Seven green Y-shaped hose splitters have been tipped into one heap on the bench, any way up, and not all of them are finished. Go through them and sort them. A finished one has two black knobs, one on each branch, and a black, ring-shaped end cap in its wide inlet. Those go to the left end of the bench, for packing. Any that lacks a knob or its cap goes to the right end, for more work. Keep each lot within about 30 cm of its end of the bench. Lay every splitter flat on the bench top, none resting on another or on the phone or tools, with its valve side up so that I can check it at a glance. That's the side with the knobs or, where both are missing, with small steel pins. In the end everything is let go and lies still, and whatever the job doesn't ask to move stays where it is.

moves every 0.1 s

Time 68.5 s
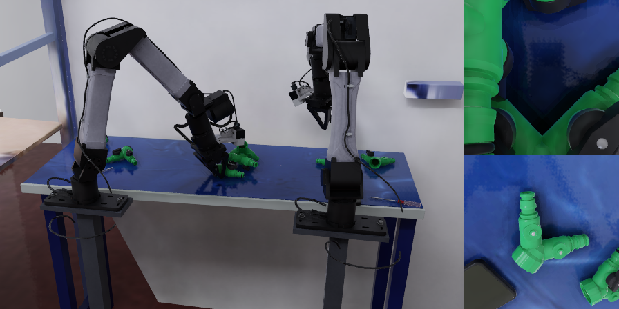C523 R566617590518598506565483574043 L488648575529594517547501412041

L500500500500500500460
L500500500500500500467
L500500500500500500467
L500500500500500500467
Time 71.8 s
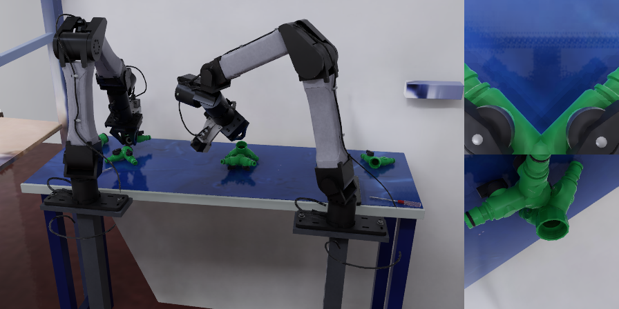C523 R499616574531567567436462567057 L416644618505594534598501481034

L502518512505501497490
L502507513506500497490
L502501513506500498490
L502498511505500498490
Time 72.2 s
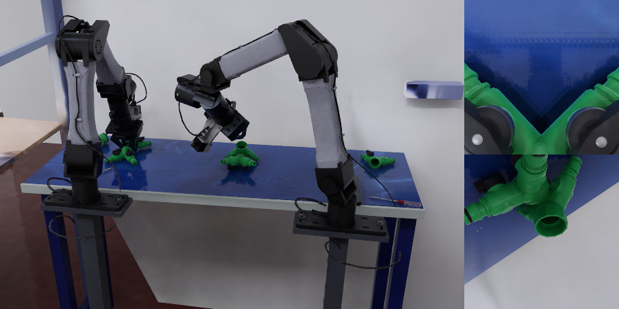C523 R499615575532566568436462567057 L416647619506593536598501481034

L502498509503500498490
L502499507502500498490
L502499506
L501498506502500498490
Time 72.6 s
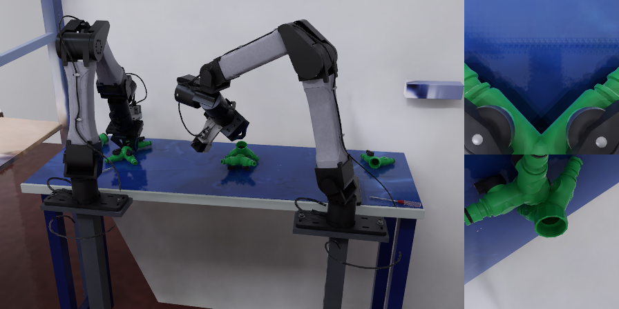C523 R499615575532566568436462567057 L416648620506593537598501481034

L501498506
L501498505
L501498504
L501498503
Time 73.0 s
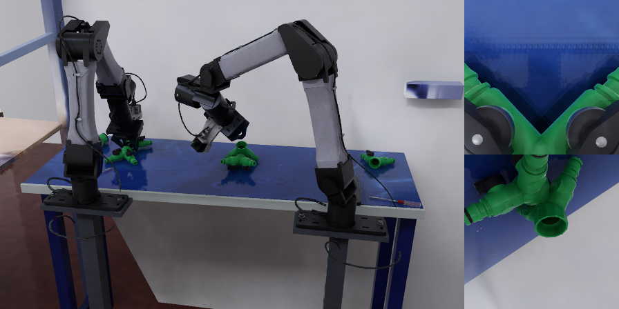C523 R499615575532566568436462567057 L417648621507592538598500481034

L500498502
L500498502
L500498502
L500498502
L500498502
L500498502
L500498502
L500499502
hold
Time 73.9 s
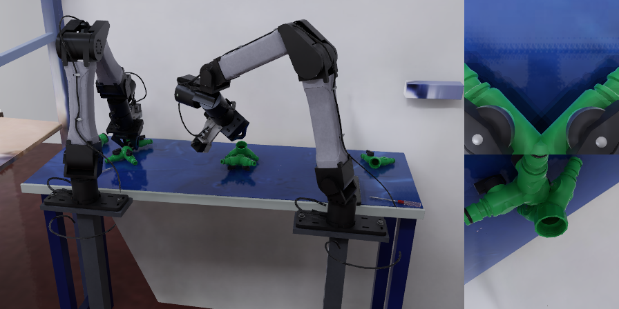C523 R499615575532566568436462567057 L417647621508592538598500481034

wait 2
R500502502498498499510 L500500500500500500522
R501503504497496499510 L500500500500500500522
R502507509494491497506 L500500500500500500520
R503511513491487496500
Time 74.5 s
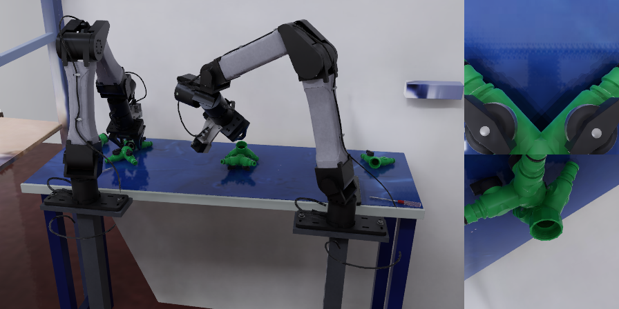C523 R498616576530566568432465564067 L417647622508592539598500481054

R507517518489483494500 L500494499
R507519522489480494500 L500488499
R504520525491480496500 L499468496
R501520527493481498500 L498452490
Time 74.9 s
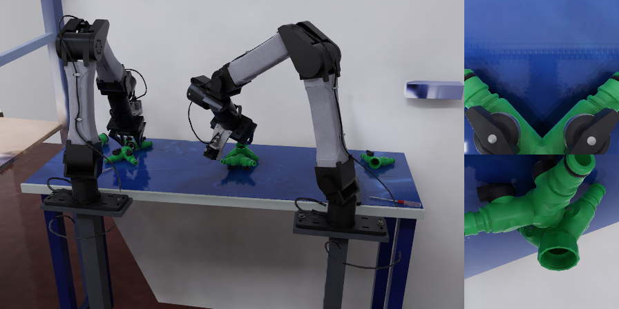C523 R503624583527571565421479557067 L417643623508592539598500481054

R499521528496485501500 L496435479
R498524528498489502500 L495428471
R498527525499492502500 L495444465496500501500
R498529523499494502500 L496464463494501501500
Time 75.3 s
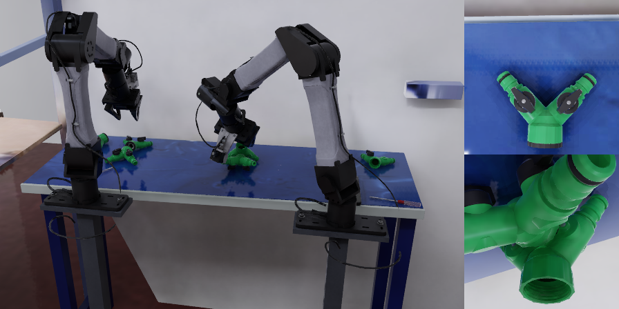C523 R504630591523572565416480551067 L416621622508589545598500482054

R499524518499496502500 L497487468492501501500
R499518515499497503500 L497498474492501501500
R499512510499497503500 L498499483494501501500
R499509507499497503500 L499497487497501501500
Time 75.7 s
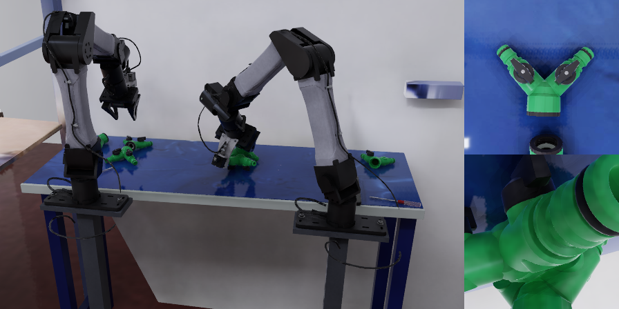C523 R504635595521572566415480549067 L415620617507591540598500482054

R499507504499498503500 L500496490
R500507502499498502500 L500495491
R501508501498498502500 L500495492
R501508500498499502500 L500496494
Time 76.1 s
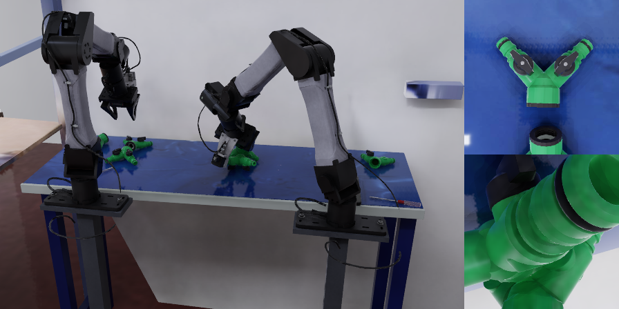C523 R503635596520572566415479548067 L415619615507592539598500482054

R502508500498499502500 L500498497
R501507499
R500504500
hold
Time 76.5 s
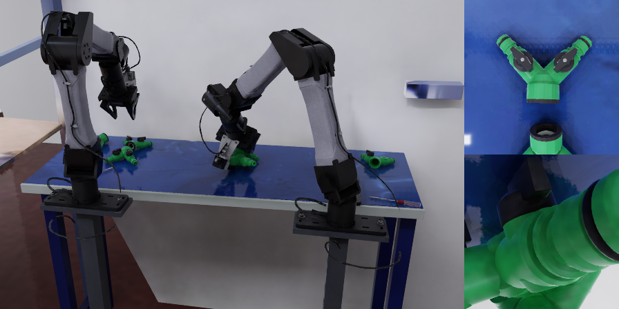C523 R504637596519573565415479548067 L415619614507592539598500481054

hold
hold
hold
hold
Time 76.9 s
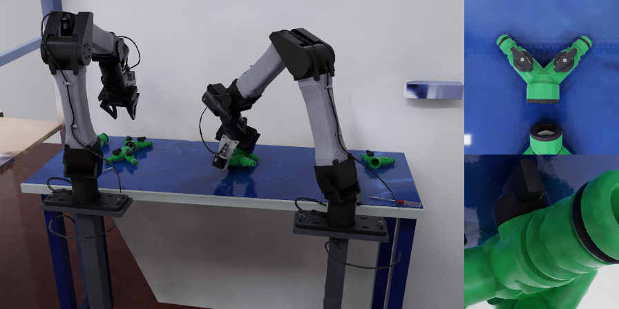C523 R504637596518573565415478548067 L415619614507592539598500481054

R501500500500500500460
R501500500500500500460
R501500500500500500460
R501500499500500500467
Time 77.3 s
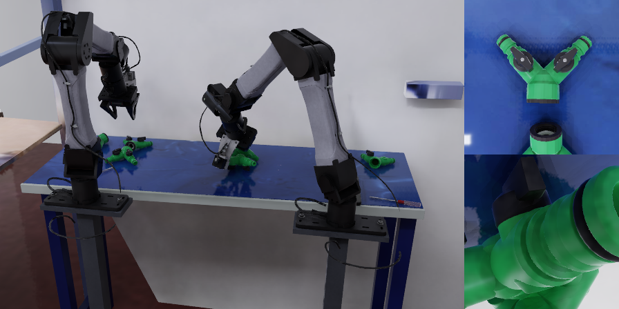C523 R504637596518573565415479548034 L415619614507592539598500481054

R500500499500500500467
R500500499500500500467
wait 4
R501496499
R501492499
R501478499
R501464499
R507448497497501501490
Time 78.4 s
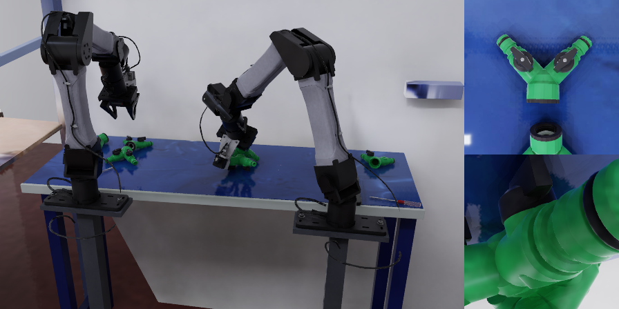C523 R504635595519574564414481548033 L415619614507592539598500481054

R511433496496502503490
R528438489490506507490
R544452480483510509490
R561475468474515512490
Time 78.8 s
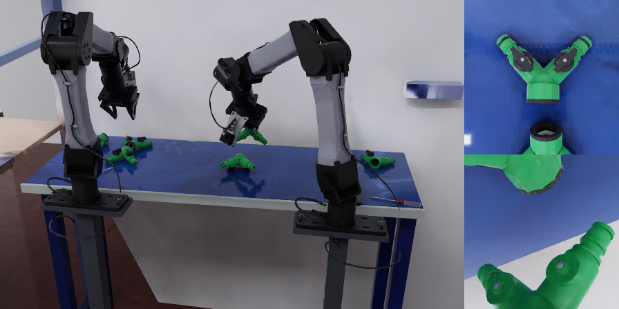C523 R513621595518581556419479556033 L415619614507592539598500481054

R568490460468519515490
R568496455466525520490
R564495452467529524490
R560493451469534528490
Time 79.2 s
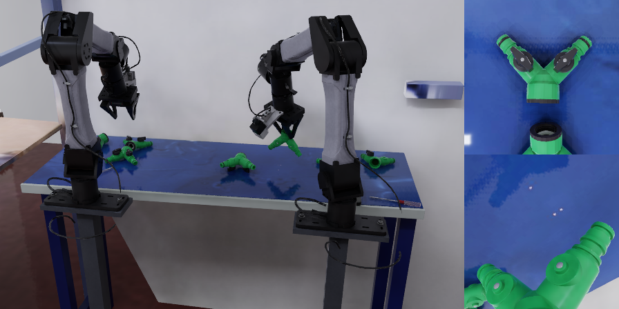C523 R539624586515596523443490581033 L415619614507592539598500481054

R556490452472538531490
R554489452475544535490
R551488453478548537490
R547488454482553541490
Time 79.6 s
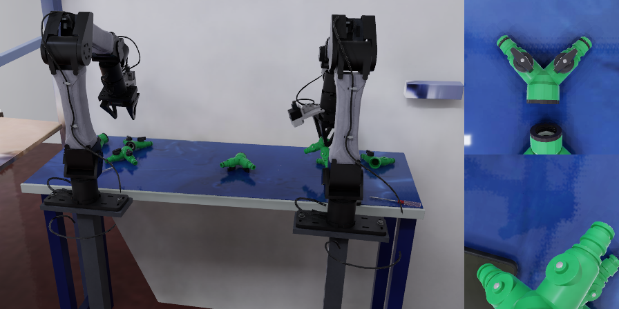C523 R565625576490599501492499600033 L415619614507592539598500481054

R544490454484556543490
R538492456488557545490
R534494460491558547490
R530495466497556547490
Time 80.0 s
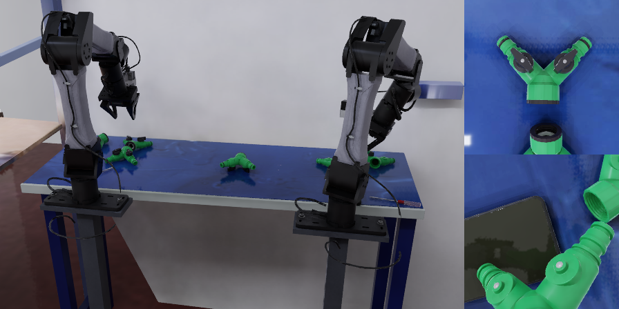C523 R588627563458590513552512584033 L415619614507592539598500481054

R530493472501555546490
R527493478506550543490
R525493484509546540490
R514502492509535534490
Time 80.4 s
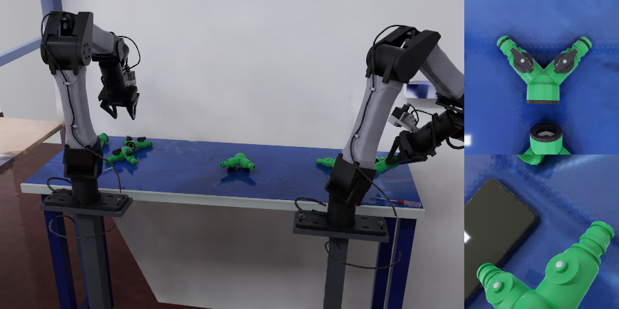C523 R603631553447572544582531548033 L415619614507592539598500481054

R507510498509526527490
R499517505507515519490
R496521509506508512490
R497516509505505508490
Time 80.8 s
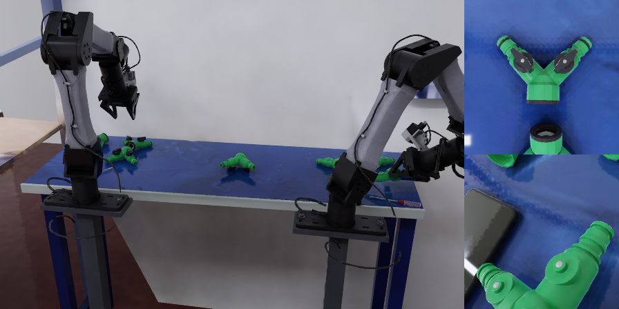C523 R604640552444562555583542537033 L415619614507592539598500481054

R497510508504504506490
R497502507503504505490
R496497507503503506490
R496495506502503506490
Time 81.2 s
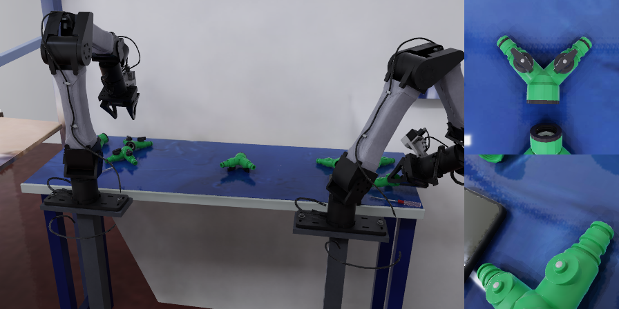C523 R604643552444561556583542537033 L415619614507592539598500481054

R496495505502503506490
R496495505502502505490
R496495504502502505490
R496495504502502505490
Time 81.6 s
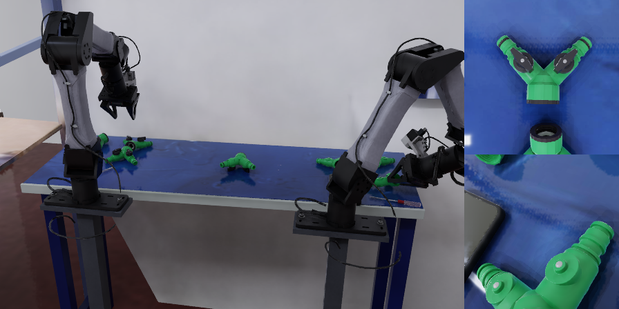C523 R604643553445560557583542536033 L415619614507592539598500481054

R497495503502502505490
R496495503501502505490
R497495502501501504490
R497495501500501503490
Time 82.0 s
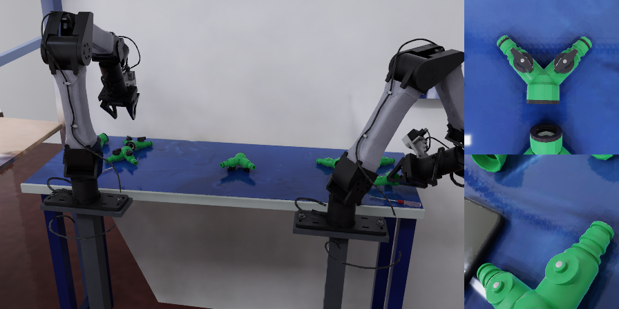C523 R604643554444558559583543536033 L415619614507592539598500481054

R497496500
R497496499
R497497499
R498497499
